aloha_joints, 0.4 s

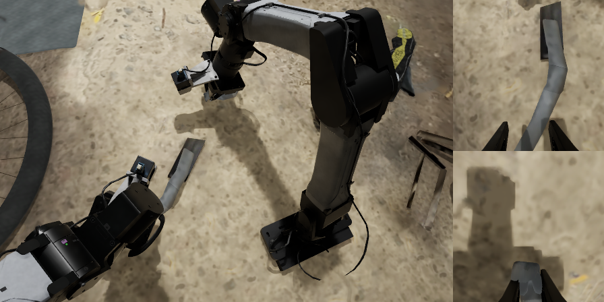R joints 6 115 79 -52 -10 -83, 366 -237 33, 1 19 -98, 100 -1 1, 23. L joints -70 84 44 -21 -15 -21, 159 9 75, 42 -36 -84, -70 -71 -5, 44. Camera 2 4 715, 29 -29 -91, -39 -90 16
[-1.218, 1.469, 0.775, -0.361, -0.268, -0.361, 0.47, 0.111, 2.001, 1.370, -0.905, -0.179, -1.452, 0.24]

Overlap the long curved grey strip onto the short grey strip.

[-1.343, 1.120, 0.373, 0.122, -0.519, -0.349, 0.47, 0.189, 1.953, 1.321, -0.990, -0.192, -1.780, 0.19]
